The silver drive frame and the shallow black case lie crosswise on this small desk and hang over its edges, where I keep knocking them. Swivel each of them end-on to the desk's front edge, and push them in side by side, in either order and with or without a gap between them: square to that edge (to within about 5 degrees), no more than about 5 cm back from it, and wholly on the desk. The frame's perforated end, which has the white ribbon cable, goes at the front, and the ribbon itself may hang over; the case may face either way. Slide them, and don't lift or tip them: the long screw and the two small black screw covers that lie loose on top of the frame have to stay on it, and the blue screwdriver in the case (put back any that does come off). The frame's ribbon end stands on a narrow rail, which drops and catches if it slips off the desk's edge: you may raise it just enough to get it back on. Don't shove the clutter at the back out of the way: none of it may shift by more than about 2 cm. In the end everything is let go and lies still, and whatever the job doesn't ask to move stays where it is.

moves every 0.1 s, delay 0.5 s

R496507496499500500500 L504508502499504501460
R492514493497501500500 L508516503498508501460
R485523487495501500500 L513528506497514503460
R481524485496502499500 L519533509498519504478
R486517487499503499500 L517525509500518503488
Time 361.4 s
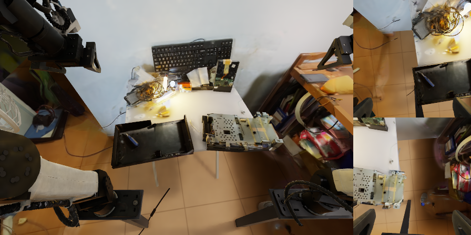C550 R608555341499588547600501500094 L430556342499588547600500502094

R488517488499504499500 L517523510502520504500
R489520489499505499500 L518524512502522504500
R490517492499504499500 L517520509502519502500
R490519491498504499500 L518522509501521502500
R489521492498505498500 L519526511500523502500
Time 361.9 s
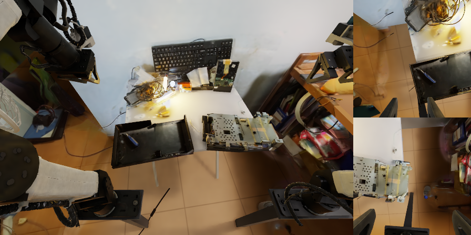C550 R603564336496593538600503502094 L433567342503592540600501491034

R486527488496504498500 L523535511498527503500
R486528488496505499500 L523539511496529503500
R489526490496506499500 L521537511497529502500
R490526491496506499500 L520534511497529502500
R491525492496506499500 L520533509497529502500
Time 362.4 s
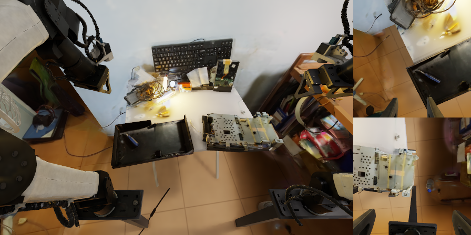C550 R597574331497595531600503500094 L438577345506593537595505470034

R491525492496505499500 L520533507496530502500
R492525494495505499500 L519532505496530502500
R493525495494505499500 L517532503495530502500
R495525496494505499500 L516530502495530502500
R496524496493504499500 L515528500495528501500
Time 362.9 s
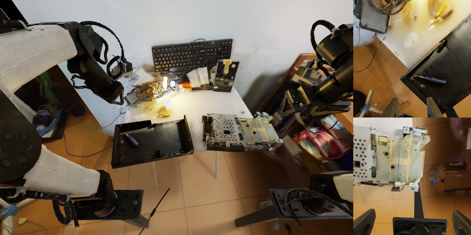C550 R590588325498598518600502498094 L445593348512596525578507438034

R497518497495503499500 L512521498495522501500
R497515498495502499500 L510517496495520500500
R497514498495502499500 L509515495495518500500
R497515497494502499500 L508515495495517500500
R497514497495502500500 L508513496495516500500
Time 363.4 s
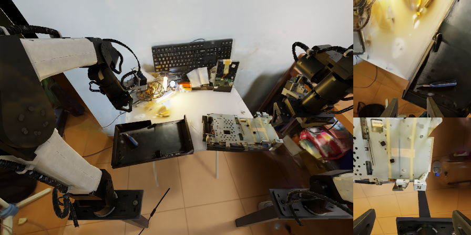C550 R588598321499600510600502494094 L449605351514598515553506415034

R498510497496501500500 L507509496496512500500
R498509497496501500500 L506508496496511500500
R498510496495501500500 L506507496497512500500
R498512496494501500500 L506509497496513501500
R498511495495501500500 L505508497496512501500
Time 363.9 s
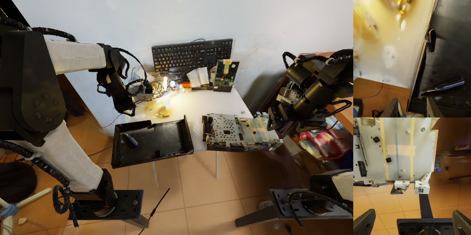C550 R587603321500600504600500492094 L451611352514599509535504406034

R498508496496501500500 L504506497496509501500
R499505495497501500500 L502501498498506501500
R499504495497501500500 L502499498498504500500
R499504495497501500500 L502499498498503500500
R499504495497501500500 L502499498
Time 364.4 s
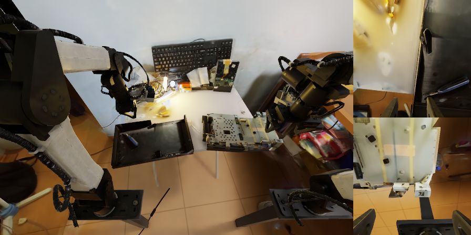C550 R587605322501600502600500492094 L452613351514599505525502403034

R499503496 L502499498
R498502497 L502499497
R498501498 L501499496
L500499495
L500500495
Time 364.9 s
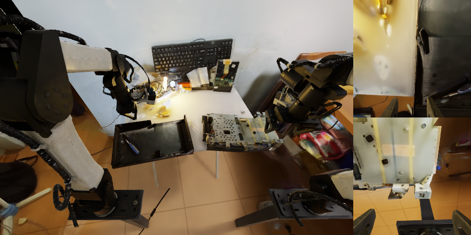C550 R587606321501600500600499491094 L452615351514599504520501402034

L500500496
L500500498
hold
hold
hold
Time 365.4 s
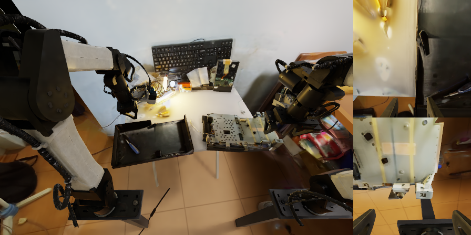C550 R586607321501600499600499490094 L453614351514599503519500402034

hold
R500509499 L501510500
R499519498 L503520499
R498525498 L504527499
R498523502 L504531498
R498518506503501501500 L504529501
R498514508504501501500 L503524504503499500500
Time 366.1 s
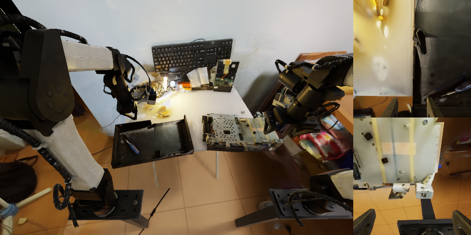C550 R586607321501600499600499490094 L453614350514599501518499402034

R499511507503501501500 L503520504503498500500
R499510506 L502517503503498500500
R499509505 L502516502502498500500
R499508504 L501516501
R500508504 L501517500
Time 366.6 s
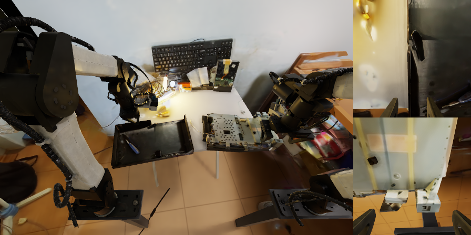C550 R586617319501600497600499491094 L454623349513599499517497402034

R500507504 L501516499
R500505504 L501513499
R500502503 L501510500
R500500503 L500508499
R500500502 L500508498
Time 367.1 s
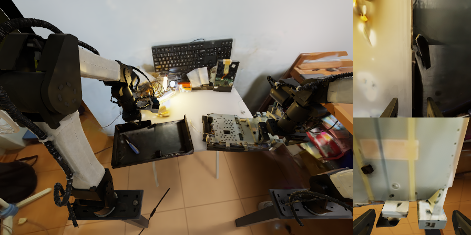C550 R586620319501600498600499490094 L454626350514599500517498401034

L500508498
L500508498
L500506498
L500504500
hold
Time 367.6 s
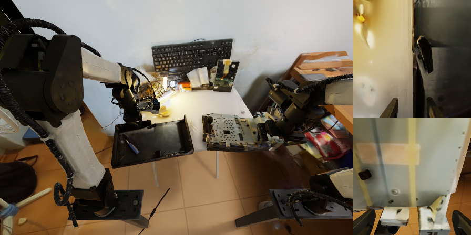C550 R586622320500600498600499490094 L455628351514599501517499401034

hold
hold
hold
hold
hold
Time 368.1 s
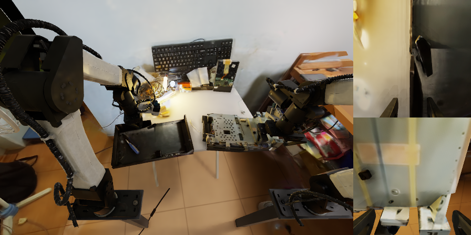C550 R586622320500600498600499490094 L455630350514599501518499402034

R500500500500500500494 L500500499500500500494
R500500500500500500494 L500500499500500500494
R500500500500500500488 L500500499500500500488
R501500500500500500488 L500499500500500500488
R500500500500500500488 L500499501500500500488
R500500500500500500488 L500499501500500500490
R500500500500500500488 L500499501500500500491
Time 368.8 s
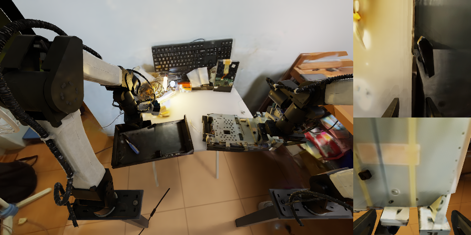C550 R586622320500600498600499490089 L455630350514599502519499402029

R500500500500500500488 L500499501500500500494
R501500500500500500488 L500499501500500500495
R501500500501500500494
R501500500500500500494
R500500500500499499494
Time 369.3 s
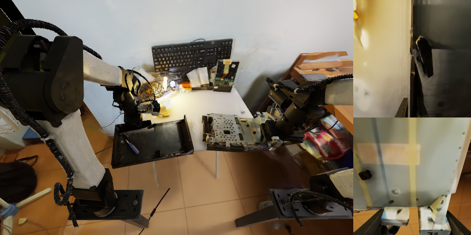C550 R586622320500600498600500490068 L455630350514599502519499402006

R500500500500499500504 L500499500500500500504
hold
hold
hold
hold
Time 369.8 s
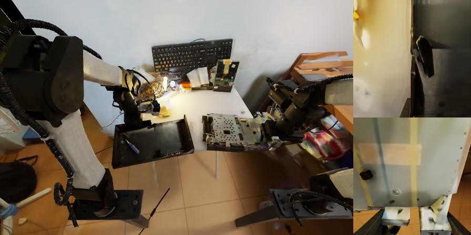C550 R586622320500600498600500490068 L455630350513599502519499402003

R501497502 L499498500
R502495504500498500500 L499496500500499500500
R505494513500495500500 L497496500501496500500
R508494522501492500500 L494496500501493500500
R512493534501487500500 L491496500501488500500
R514493543502483500500 L488496499502485500500
R516493550503480500500 L485496499502482500500
R517493553504478500500 L483496499502480500500
R513493543505483500500 L486496498502483500500
R513493545506481500500 L488496498502483500500
R513493548506480500500 L488496497502482500500
R511493543506483500500 L489496497502485500500
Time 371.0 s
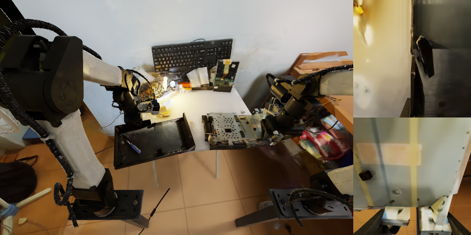C550 R590622328499600494600501503068 L453630350513599503527499404003

R511493546506482500500 L490496497502484500500
R511493547505480500500 L492496497502482500500
R510492553505477501500 L494496496502480500500
R509492554505476501500 L496496495502479500500
R505492550505475501500 L501496495502479500500
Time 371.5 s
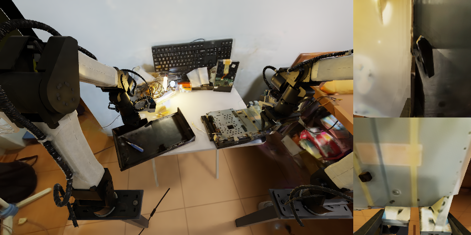C550 R595622341500600494597501524068 L450630350512599505544499410003

R501492547504475501500 L505496495502480500500
R496492544503475501500 L511496495502480500500
R492492540503474501500 L516496494502480500500
R487492537502474501500 L521496494503480500500
R483491534502474501500 L523496494503480500500
